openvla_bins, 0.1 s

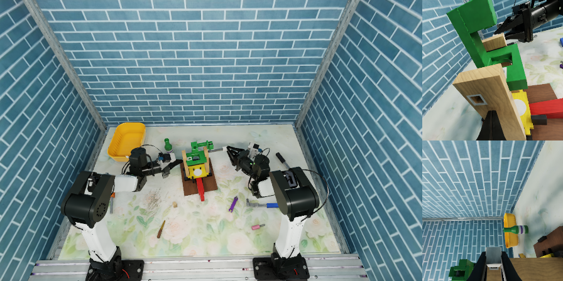R 81 42 947, -66 -58 48, 0 64 77, 16. L -138 94 932, 90 -19 38, 32 89 -32, 0. Camera 914, 0 -64 -77

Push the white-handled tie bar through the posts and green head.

126 128 128 128 128 128 34 128 128 128 128 128 128 0
